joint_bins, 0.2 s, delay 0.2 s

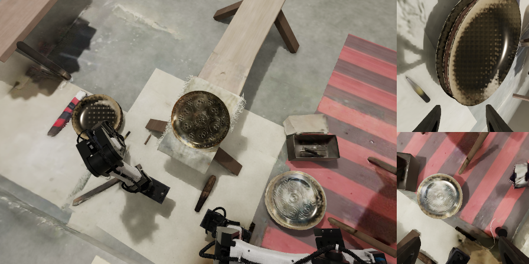R joints -70 76 98 -83 -7 -12, 115 -456 472, 28 -40 -87, -83 -56 0, 94. L joints 66 101 21 29 -1 -92, 132 499 123, 24 59 -77, 28 72 64, 54. Camera 67 -32 1218, 24 13 -96, 47 -88 0

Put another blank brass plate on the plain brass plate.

128 128 128 128 128 128 255 128 110 133 112 129 129 253
